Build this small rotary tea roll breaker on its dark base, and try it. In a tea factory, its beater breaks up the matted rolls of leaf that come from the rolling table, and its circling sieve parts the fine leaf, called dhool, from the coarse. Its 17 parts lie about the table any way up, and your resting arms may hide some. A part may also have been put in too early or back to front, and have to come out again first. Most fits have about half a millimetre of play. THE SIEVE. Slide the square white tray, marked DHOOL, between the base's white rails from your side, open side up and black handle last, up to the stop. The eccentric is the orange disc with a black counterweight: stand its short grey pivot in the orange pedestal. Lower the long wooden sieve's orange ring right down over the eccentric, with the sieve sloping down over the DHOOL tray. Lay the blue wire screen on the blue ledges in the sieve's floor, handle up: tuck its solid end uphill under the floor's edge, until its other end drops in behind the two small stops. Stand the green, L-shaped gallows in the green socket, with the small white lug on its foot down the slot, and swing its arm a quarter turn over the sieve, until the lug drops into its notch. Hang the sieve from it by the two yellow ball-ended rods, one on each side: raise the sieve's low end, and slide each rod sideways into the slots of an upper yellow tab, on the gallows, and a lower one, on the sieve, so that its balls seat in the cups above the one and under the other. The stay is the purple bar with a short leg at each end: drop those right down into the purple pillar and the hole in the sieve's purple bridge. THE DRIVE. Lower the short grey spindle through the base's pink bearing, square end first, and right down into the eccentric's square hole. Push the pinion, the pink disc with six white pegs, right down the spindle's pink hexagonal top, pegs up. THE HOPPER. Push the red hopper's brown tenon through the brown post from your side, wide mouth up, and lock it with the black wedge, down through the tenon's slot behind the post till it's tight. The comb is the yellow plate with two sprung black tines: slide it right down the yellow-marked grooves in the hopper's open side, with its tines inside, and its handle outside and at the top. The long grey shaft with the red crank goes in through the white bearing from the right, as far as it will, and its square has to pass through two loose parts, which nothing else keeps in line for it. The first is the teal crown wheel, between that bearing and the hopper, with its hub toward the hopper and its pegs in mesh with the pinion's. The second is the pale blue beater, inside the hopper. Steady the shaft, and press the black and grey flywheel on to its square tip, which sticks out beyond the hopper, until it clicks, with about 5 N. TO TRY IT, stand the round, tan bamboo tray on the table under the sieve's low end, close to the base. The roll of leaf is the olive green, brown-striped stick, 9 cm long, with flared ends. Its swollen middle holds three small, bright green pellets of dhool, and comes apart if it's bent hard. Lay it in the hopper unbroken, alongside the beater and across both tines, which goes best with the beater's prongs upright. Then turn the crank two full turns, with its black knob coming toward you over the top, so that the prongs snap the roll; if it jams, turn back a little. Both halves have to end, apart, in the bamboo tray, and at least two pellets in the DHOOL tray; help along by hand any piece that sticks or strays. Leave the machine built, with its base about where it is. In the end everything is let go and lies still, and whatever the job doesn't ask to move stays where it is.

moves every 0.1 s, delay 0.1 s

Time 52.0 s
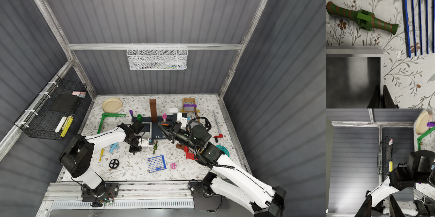C551 R494633329414499551499600501024 L462716331522597496503495400003

L499500531503501501497
L499500533
L499499534503501501497
L499499532
L498499536504501500497
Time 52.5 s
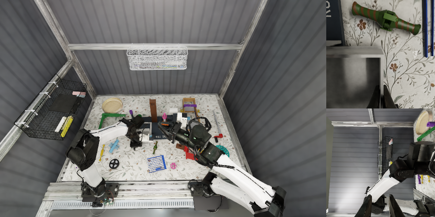C551 R494633329414499551499600501024 L462716339520598492503491400004

L498499542507500500497
L498499547510500500496
L498498551513500499496
L498498552516500499495
L498498555518500499495
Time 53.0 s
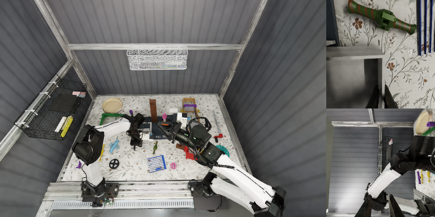C551 R494633329414499551499600501024 L462716338520596482503481402006

L498498558519500499495
L498498561520500499495
L498498564521500499494
L498498567522500499494
L498498569524500499494
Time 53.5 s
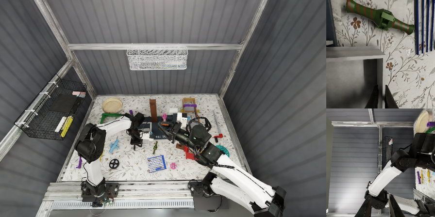C551 R494633329414499551499600501024 L462716338520595477503476403007

L498498568525500499493
L498498568527500499493
L498498569527500499493
L498498569527500499493
L498498569527500499493
L498498569527500499493
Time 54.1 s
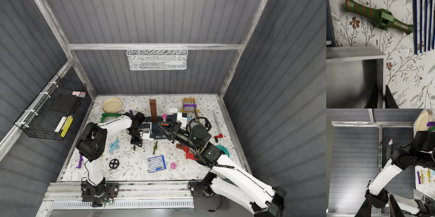C551 R494633329414499551499600501024 L462716338519595474503473404008

L498498569527500499493
L498498569527500499493
L498498569528500499493
L498498569528500499493
L498498569528500499493
L498498569528500499493
L498498569528500499493
L500500500500500500493
hold
L499500502
L499501504
L499501504
L499501504
L499501504
L499501504
L499501504
L499501503
L500500501500500500493
L500500500
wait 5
L500500500503500500493
L500500499506500499493
L500500498508500499493
L501499498510500498493
L501499497510500498493
L501499496510500498494
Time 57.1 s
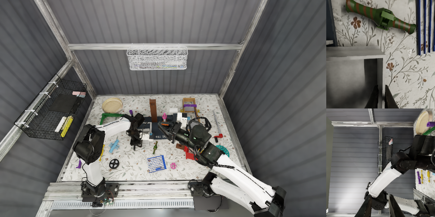C551 R494633329414499551499600501024 L462716338521596483503482402006

L501498496509500498494
L501498495508500498495
L501498494508500498496
L501498493508500498496
L501498496506500499497
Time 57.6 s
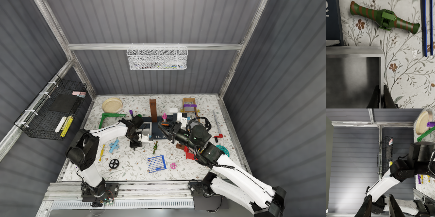C551 R494633329414499551499600501024 L461716338523597495502495400004

L501497498504499499497
L501496501
L501496503503499499497
L502496505
L502496507
L502496507
L502496506
L503495506
L503495506
L502495506
L503496506
L503495506
L502496506
L502496506
L503495506
L503496506
L503496506
L502496506
L502496511
L502496515
L502496517502500500498
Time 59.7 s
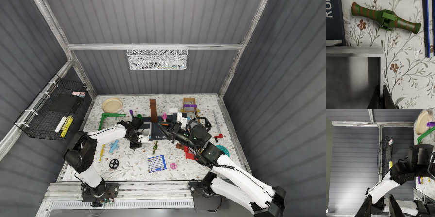C551 R494633329414499551499600501024 L461716339523597499503498400003

L502496518
L501497516
L501497514501501499498
L501497514
L501497511
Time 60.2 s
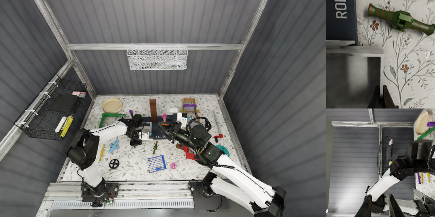C551 R494633329414499551499600501024 L461716344523597500504499400003

L501497508
L502497505
L502497504
L502497504
L502497503
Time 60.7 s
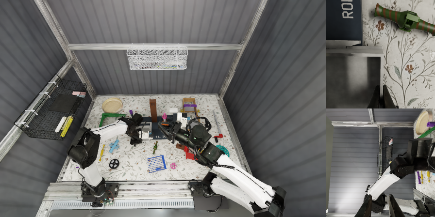C551 R494633329414499551499600501024 L461716345523597500504499400003

L502497503
L502497501
L502497501
L502497501
L502497501
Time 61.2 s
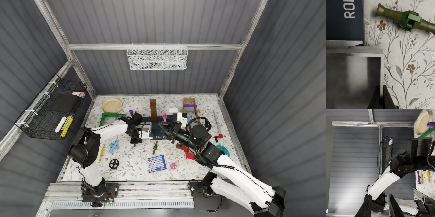C551 R494633329414499551499600501024 L461716346523597500504499400003

L502498500
L502498500
L502498500
L502498500
L502498500
L501498500
L502498500
L501498506
L501498511
L501498514
L501498517
L501498520
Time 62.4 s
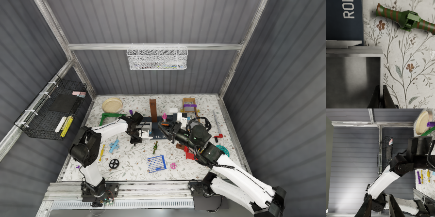C551 R494633329414499551499600501024 L461716346523597497503496400003

L500498522
L500498524504500499497
L500498527505499499497
L500498528507499499497
L500498528508499499497
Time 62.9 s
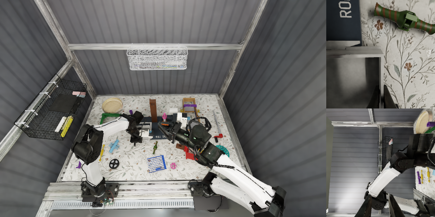C551 R494633329414499551499600501024 L461716346522597491502491400004

L500498528509499499497
L500498528509499499497
L500498528509499499497
L500498528510499499497
L500498528510499499496
L500498528510499499496
L500498528510499499496
L500498528510499499496
L500498528510499499496
L500498528510499499496
L500498528510499499496
L500498528510499499496
L500500500500500500496
hold
hold
L500500502
L500500502
L500500502
L500500502
L500500502
L500500502
hold
L500500500
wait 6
L500500498502500501496
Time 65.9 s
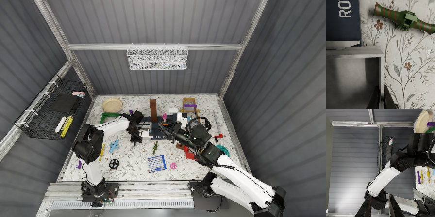C551 R494633329414499551499600501024 L461716346522597491502490401004

L500501498504500501496
L501501498505500501496
L501501499506500502497
L501501501505499502497
L501500503505499502497
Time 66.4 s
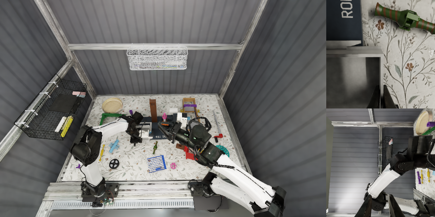C551 R494633329414499551499600501024 L461716346523597496502496400003

L501499505504499502497
L500498506504499502497
L500498508504500502497
L500498510505499502497
L500497512505499502497
L500497514505499502497
L500497514505499502497
L501497513505500502497
L502497513505500502497
L502497513505500502497
L501497513505500502497
L501497513505500502497
L502497513504500501498
L502498512504500501498
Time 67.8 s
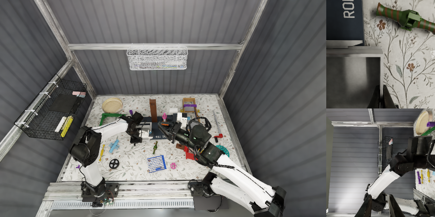C551 R494633329414499551499600501024 L461716346523597498502497400003

L501498512504500501498
L502498512505500501498
L502498512505500501498
L502498512505500501498
L501498512505500501498
L501498512505500501498
L501498512505500501498
L501498512505500501498
L501499508503499501498
L501499504
L501500501501499501498
L501501497499498501498
L501500500500498501498
L501499502501498501498
L501499504502498501498
L501498507503498501498
L501498509504498500498
L501497511505498500498
L501497513505498500498
L501497515505498500498
L501497515505498500498
L502497514505498500498
L502497514505498500498
L502497514505498500498
L502497514505498500498
L502497514505498500498
L502497514505498500498
L502497514505498500498
L502497514505498500498
L502497514505498500497
L502497514505498500498
L502497514505498500498
L502497514505498500498
L502497511504498500498
L502498508503498500497
L502498505502498500498
L502499502501498501497
L502499499500499501498
L501500497499498501497
L501499500
L501498502501498501498
L501498504
L501497507503498500497
L501497509503498500497
L501496511504498500498
L501496514504498500497
L502496516504498500498
L502496515504498500498
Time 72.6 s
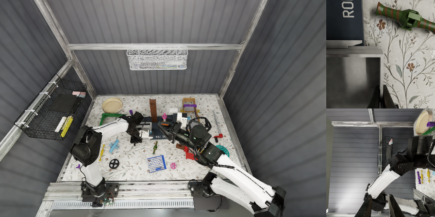C551 R494633329414499551499600501024 L461716346522598497502496400003

L502496515505498500497
L502496515506498500497
L502496515506498500497
L502496515506498500497
L502496515506498499497
L502496515505498499497
L502496515506498500497
L502496515506498500497
L502496515506498499497
L502496515506498499497
L502496515506498499497
L502496515506498500497
L502496512504498500497
L502497509503498500497
L502497506502498500497
L503498502501498500497
L503499499500498500497
L502499497498498501497
L501499500499498500497
L501498502501498500497
L501497505
L502497507502497500497
L502496510503497500497
L502496512504497500497
L502496515504497500497
L502496517505497500497
L503495516505498500497
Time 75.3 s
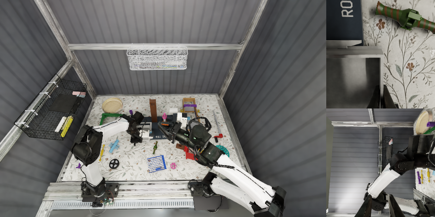C551 R494633329414499551499600501024 L461716346520598495502495400003

L503496516505498500497
L503496516505498500497
L503495516506497499497
L503495516506497499497
L503496516506497499497
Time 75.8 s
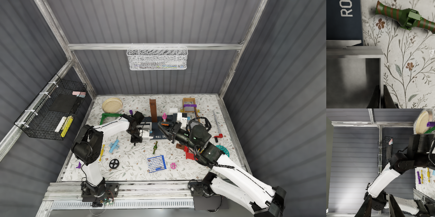C551 R494633329414499551499600501024 L461716346520598494502494400003

L503495516506497499497
L503495516506498499497
L503496516506498499497
L503495516506497499497
L503495516506497499497
L503495516506497499497
L503495516506497499497
L503496513505498499514
L502497510504498500512
L502498507503499500509
L500502492497499500500
L498505484494499501500
L497505483493499501500
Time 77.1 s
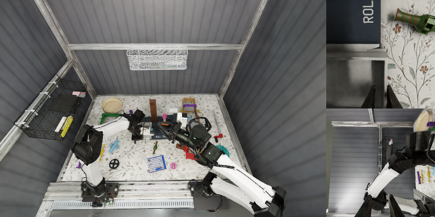C551 R494633329414499551499600501024 L462715352520598504502503400015

L496505483493499501500
L496505483493499501500
L496505483493499501500
L496505483493499501500
L497505484493499500500
L497504485493499500500
L498503487494499500500
L499501490496500500500
L500500494
